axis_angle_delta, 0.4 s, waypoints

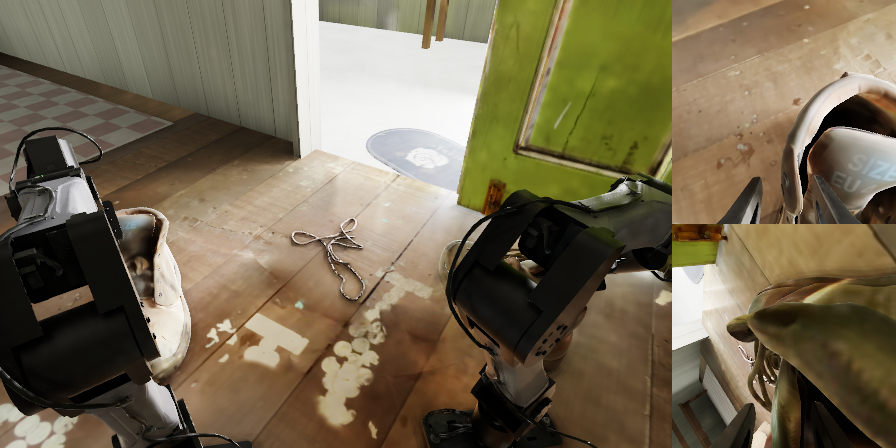R 185 -361 175, 66 13 -74, -75 -1 -67, 42. L 329 394 195, 61 32 -73, 42 -91 -4, 37. Camera -260 44 639, 79 -11 -61, -13 -99 0

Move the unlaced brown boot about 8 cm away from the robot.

right position: 0.4 -0.4 -0.4; rotation: -0.96 0.19 -0.18 2.5; gripper: 4.1
left position: 0.8 0.2 -1.0; rotation: -0.32 0.45 -0.83 1.2; gripper: 3.7
